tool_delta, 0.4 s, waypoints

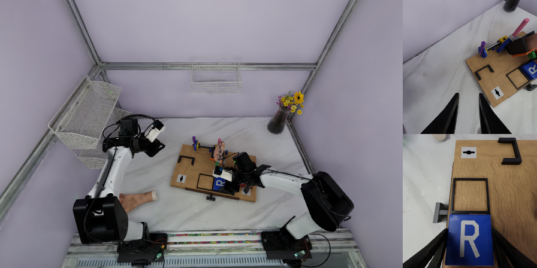R 110 826 365, -63 77 12, 19 1 98, 70. L -184 666 483, 46 70 54, 76 1 -65, 34. Camera 883, 1 77 63, 100 -1 0

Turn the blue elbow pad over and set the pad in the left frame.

R508490489499499500459 L500501500499500500499
